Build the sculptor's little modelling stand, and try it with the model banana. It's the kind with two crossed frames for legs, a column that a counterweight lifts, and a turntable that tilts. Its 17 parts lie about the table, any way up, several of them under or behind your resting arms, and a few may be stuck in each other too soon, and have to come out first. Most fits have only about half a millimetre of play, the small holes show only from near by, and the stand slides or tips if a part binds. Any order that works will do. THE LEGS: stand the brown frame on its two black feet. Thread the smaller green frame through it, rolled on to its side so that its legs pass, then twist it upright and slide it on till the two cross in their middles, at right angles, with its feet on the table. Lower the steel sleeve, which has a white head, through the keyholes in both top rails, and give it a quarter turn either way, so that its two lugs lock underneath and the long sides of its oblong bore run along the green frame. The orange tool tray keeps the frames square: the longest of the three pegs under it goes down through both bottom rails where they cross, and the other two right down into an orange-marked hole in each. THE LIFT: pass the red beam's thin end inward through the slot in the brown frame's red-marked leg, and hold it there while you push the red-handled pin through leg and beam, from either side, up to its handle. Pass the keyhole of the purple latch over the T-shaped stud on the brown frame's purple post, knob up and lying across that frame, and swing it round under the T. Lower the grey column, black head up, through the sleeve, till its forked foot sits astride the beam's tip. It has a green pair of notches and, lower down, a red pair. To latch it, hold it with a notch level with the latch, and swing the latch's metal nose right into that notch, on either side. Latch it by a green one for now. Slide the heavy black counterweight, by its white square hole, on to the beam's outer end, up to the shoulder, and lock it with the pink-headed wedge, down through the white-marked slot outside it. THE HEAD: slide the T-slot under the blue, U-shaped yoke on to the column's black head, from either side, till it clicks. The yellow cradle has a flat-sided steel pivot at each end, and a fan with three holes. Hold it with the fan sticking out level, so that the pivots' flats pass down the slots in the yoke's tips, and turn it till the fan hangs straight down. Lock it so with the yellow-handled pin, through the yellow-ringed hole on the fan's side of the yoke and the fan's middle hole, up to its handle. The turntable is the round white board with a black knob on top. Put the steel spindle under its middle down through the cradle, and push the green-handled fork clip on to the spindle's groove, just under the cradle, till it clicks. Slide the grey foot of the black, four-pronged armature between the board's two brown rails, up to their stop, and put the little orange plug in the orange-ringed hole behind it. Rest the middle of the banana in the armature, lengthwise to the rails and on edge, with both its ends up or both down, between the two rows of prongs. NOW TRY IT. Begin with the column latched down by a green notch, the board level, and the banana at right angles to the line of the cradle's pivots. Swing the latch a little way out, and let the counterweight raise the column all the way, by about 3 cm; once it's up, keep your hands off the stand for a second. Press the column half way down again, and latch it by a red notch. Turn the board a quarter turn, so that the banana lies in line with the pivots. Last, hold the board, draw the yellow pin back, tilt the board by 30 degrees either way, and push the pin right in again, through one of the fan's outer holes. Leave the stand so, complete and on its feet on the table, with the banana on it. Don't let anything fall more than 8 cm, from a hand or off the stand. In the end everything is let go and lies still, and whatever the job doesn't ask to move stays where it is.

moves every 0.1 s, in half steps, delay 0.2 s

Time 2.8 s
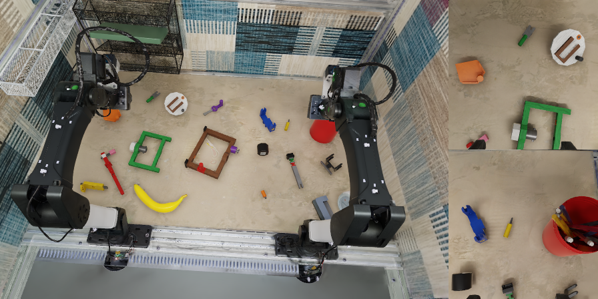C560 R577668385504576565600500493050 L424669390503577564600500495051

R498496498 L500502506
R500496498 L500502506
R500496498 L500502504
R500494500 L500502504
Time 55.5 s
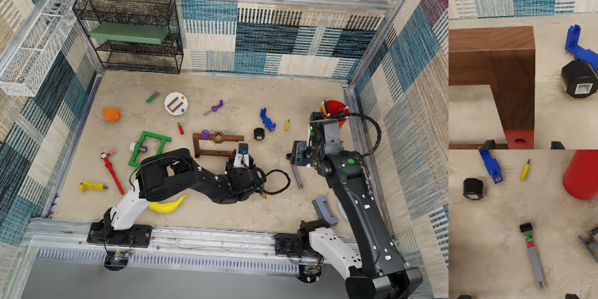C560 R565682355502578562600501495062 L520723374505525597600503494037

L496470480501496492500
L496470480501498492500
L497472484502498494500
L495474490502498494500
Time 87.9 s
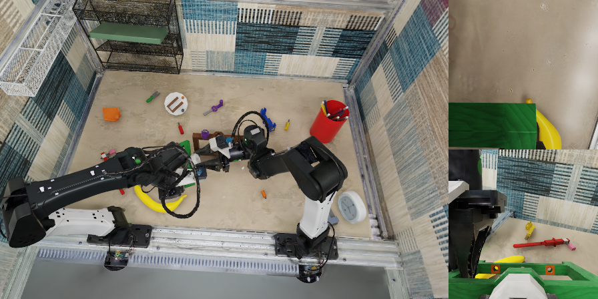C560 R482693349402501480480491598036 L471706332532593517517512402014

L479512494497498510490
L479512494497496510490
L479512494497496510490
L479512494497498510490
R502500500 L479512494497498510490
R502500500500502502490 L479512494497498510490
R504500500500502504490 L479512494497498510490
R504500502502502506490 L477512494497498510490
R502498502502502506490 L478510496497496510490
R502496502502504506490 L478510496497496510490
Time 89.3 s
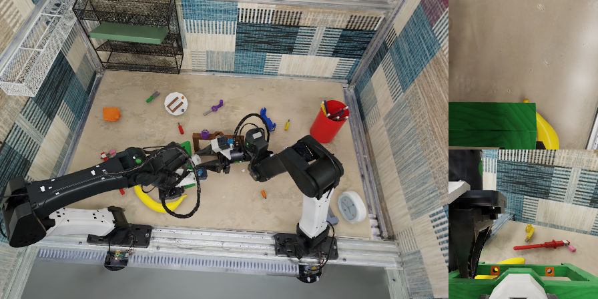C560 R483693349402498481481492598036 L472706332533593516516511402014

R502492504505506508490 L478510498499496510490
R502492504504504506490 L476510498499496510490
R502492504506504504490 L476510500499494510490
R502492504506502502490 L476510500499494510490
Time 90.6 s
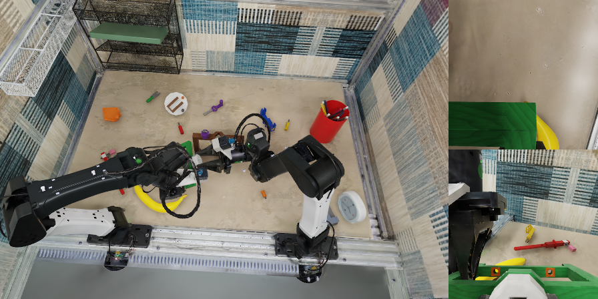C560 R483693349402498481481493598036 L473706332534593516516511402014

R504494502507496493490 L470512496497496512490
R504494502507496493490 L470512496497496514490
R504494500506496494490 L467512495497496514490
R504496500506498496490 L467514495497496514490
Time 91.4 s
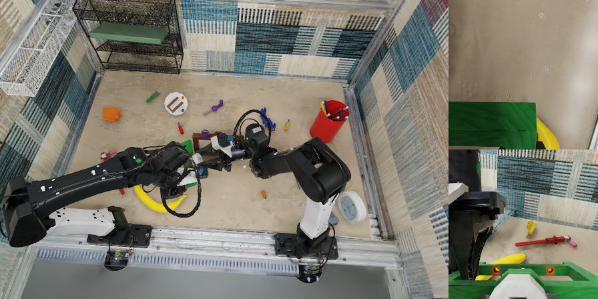C560 R484692349402502480480494598036 L473706332535592516517511402014

R506498500506500504490 L465514493497498516490
R504498500506500504490 L465516493497496516490
L463516493495496516490
L463516491495496516490
L463516491495496516490
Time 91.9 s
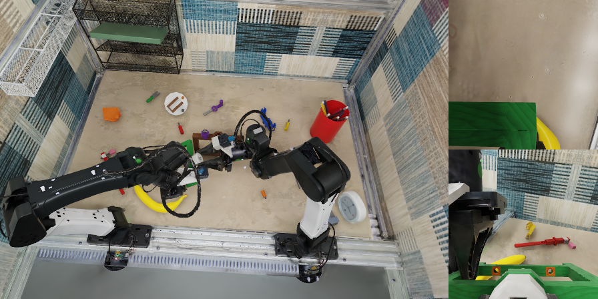C560 R484692349402501480480493598036 L473706332535592517517511402014

L463516491495496516490
L463516491495496516490
L463516491495496516490
L463516491495496516490
L463516491495496516490
L463516491495496516490
L463516491495496516490
L463516491495496516490
L463516491495496516490
R502498500502500500490 L463516491495496516490
R500498502502502498490 L463516491495496516490
R502496502502502496490 L463516491495496516490
R502494502504502494490 L463516491495496516490
R502494502504502494490 L463516493495496516490
R504492502506502494490 L463516493497496516490
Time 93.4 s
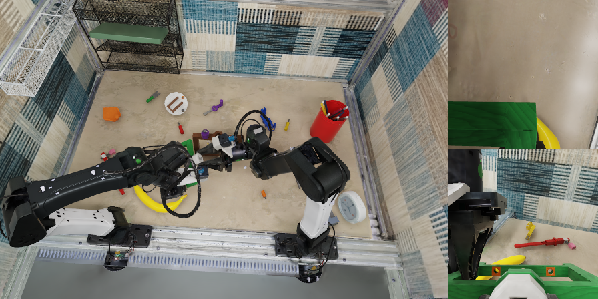C560 R484692349402501480480493598036 L474706332535592517517511402014

R504492504506502494490 L461518493497496516490
R504490504507502493490 L461518493497496518490
R504490504507502493490 L461518491495496518490
R504490502507502493490 L459518491495496518490
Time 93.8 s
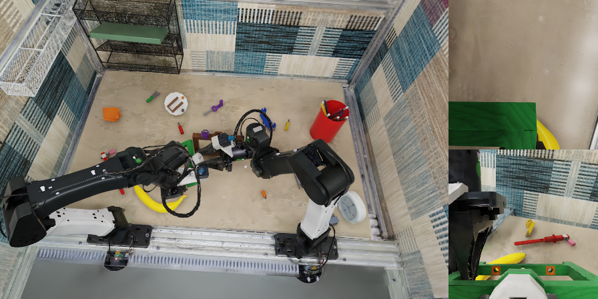C560 R484691349402504481481494598036 L474705332536592517517511402014

R504490502507500493490 L457520491495496518490
R504490502507500493490 L457520489496496520490
R504490502507500493490 L455520490496496520490
R504488502509500493490 L455520488494496521490
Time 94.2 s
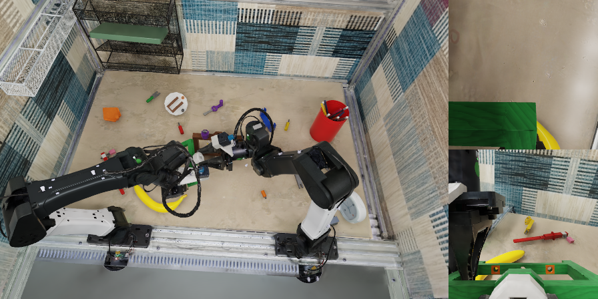C560 R485691349402506482482494598036 L475705333537591517517512402014

R504488502509500493490 L453522488494496521490
R504488500509500493490 L453522488494496523490
R504488500510500495490 L453522488494496523490
R504486500510502495490 L451522486494496523490
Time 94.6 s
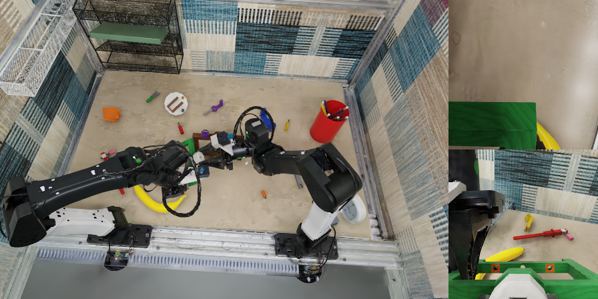C560 R485690350402509482481493598036 L475705333538591517517512402014

R504488500508500495490 L451524486494496523490
R504488500508500497490 L451524486494496523490
R502488500508500497490 L449524486494496525490
R502488500508500499490 L449524486494496525490
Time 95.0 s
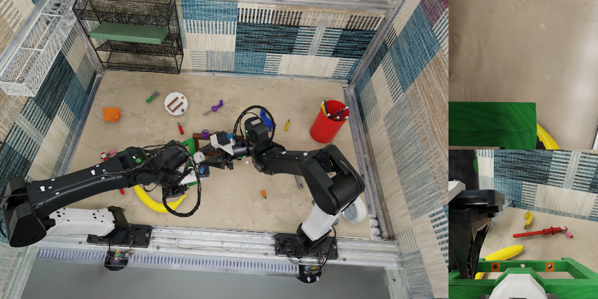C560 R485690350402511482482493598036 L475705333538591517517512402014

R502488500508500499490 L449524486494496525490
R502488500508500499490 L449524486494496525490
R502488500508500499490 L449524486494496525490
R502488500508500499490 L449524486494496525490
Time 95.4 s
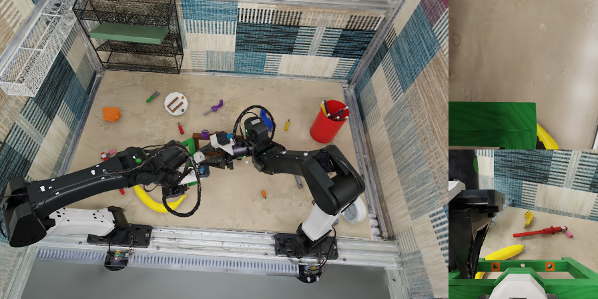C560 R485690350402511482482493598036 L475705333538591517517512402014

R502488500508500499490 L449524486494496523490
R502488500508500499490 L449524486494496525490
R502488500508500499490 L449524486494496525490
R502488500508500499490 L449524486494496525490
R502488500508500499490 L449524486494496525490
R500494500508502499490 L449524486494496525490
R498500500508502499490 L449524486494496525490
R498500500508502499490 L449524486494496525490
R496500500508502497490 L449524486494496525490
R494498500508500495490 L449524486494496525490
R494498500507500493490 L449524486494496525490
R494498502507498491490 L449524486494496523490
R496498500507498489490 L449524486494496523490
R498496500505498490490 L451524486494498523490
R500496498505500490490 L451524484494498525490
R500494498505500492490 L451524484494500525490
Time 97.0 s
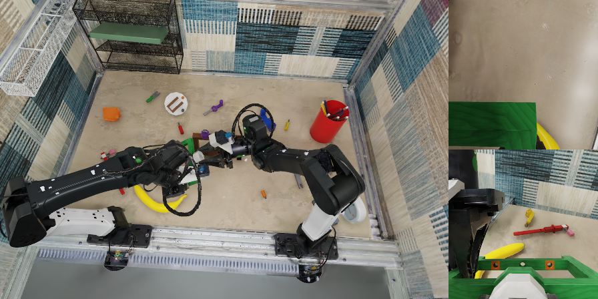C560 R485690350403514481480493598036 L475705333538591518518512402014

R502494498505498492490 L451524484494500525490
R502492498505498490490 L451524484494500525490
R504492498505498490490 L451524484494500525490
R504492496503498490490 L451524484494500525490
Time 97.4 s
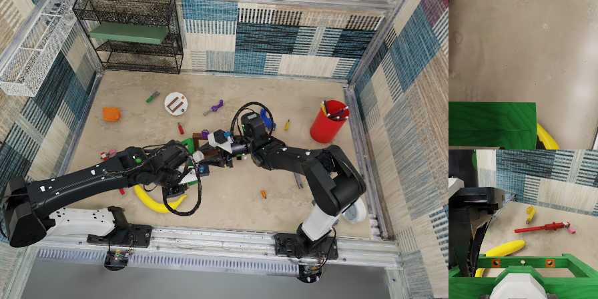C560 R485690350403516480479494598036 L475705333538591518519511402014

R506492496503500492490 L451524484494502525490
R506490496504500494490 L451526484494502525490
R506490496 L451526484494502525490
R506490496502502498490 L449526484494502525490
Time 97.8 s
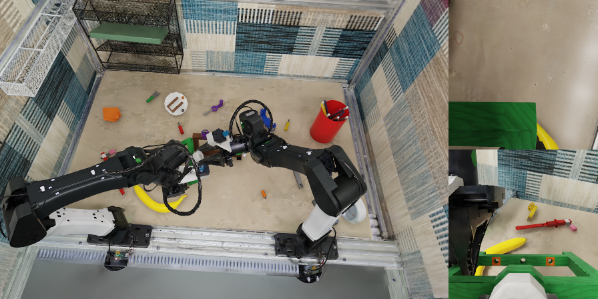C560 R485690350404519479478494597036 L475704333538591518520511403014

R506492496502502500490 L449526484494502525490
R508490495502502502490 L449526484494502525490
R508490495504502504490 L451526484494500525490
R508490495504504504490 L451526484494500525490
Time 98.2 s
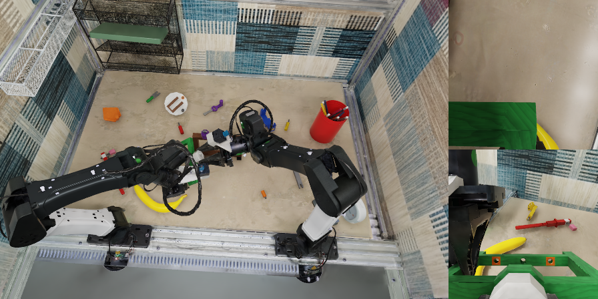C560 R485690350404519480478493597036 L475704333538591518519511403014

R508490495502504506490 L451526484494500525490
R508490497502504506490 L451524484494498523490
R506488500502504506490 L451524486494498523490
R506488500504502504490 L451524486494496523490
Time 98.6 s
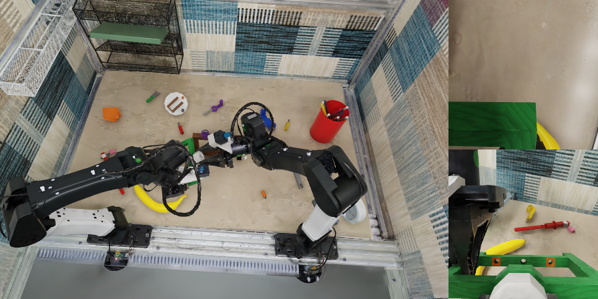C560 R485690350403516481479492598036 L475705333538591518517512402014

R506488500504502506490 L453524486494496523490
R506488502504502506490 L451524486494494523490
R506488502505504508490 L451524486494494523490
R504488502503502508490 L451524488494494523490
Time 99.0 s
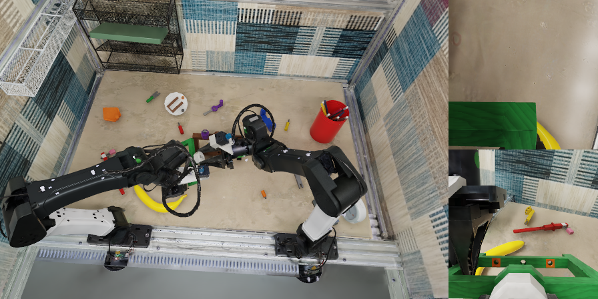C560 R485690350403515482481492598036 L475705333538591517516512402014

R504486504503502508490 L451524488494494523490
R504486504503502508490 L451524488494492523490
R504486504505502508490 L451524488494492523490
R504486504505504508490 L451524488494492523490
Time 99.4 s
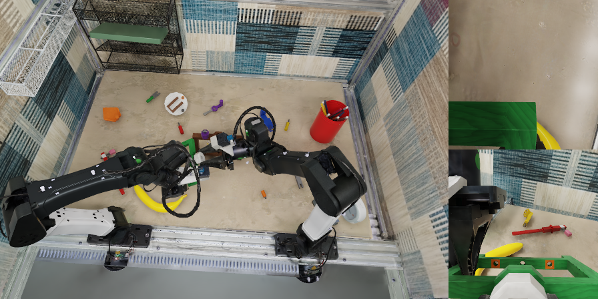C560 R486690349402512483482491598036 L475705333538591517515512402014

R504486506505502508490 L451524490494492523490
R502486506504502506490 L451524490494492523490
R502486506506502506490 L451524490494490523490
R502486506506502504490 L451524490494490521490
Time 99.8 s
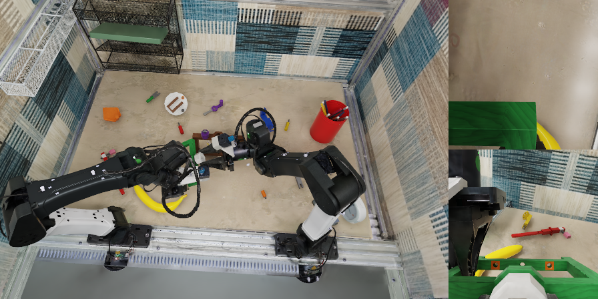C560 R486690349402510484483491598036 L475705333538591517515512402014

R502486506506502504490 L451524490494490521490
R502486506506502504490 L451526490494490521490
R502486506506502504490 L451524490494490521490
R502486506506502504490 L451524490494490521490
